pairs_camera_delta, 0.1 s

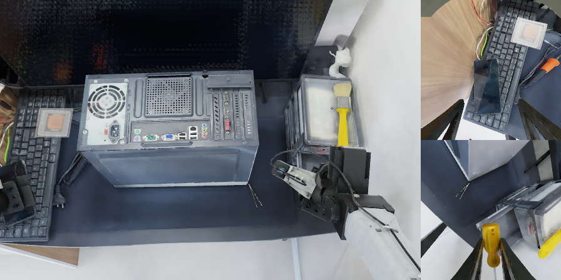R 221 99 817, -7 -6 100, 45 -89 -2, 29. L -466 116 847, -23 -16 96, 95 -27 18, 91. Camera 952, 0 -38 -93

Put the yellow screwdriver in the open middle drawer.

R: position x=+20 y=-14 z=-4 rotation rx=+0.9 ry=+2.1 rz=+2.0 grip=-15 | L: position x=+3 y=+23 z=+9 rotation rx=-2.3 ry=+0.0 rz=-3.1 grip=+1
